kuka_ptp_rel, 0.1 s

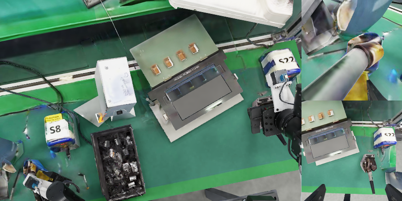R joints -12 77 98 -83 -7 -12, 279 -266 321, 48 2 -88, 3 -100 -1, 95. L joints 28 80 2 43 -20 -12, 218 411 33, 52 67 -54, 77 -63 -4, 51. Camera 186 55 1177, 19 -4 -98, -19 -98 0

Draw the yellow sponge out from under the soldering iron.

L: GRIP(42.4)
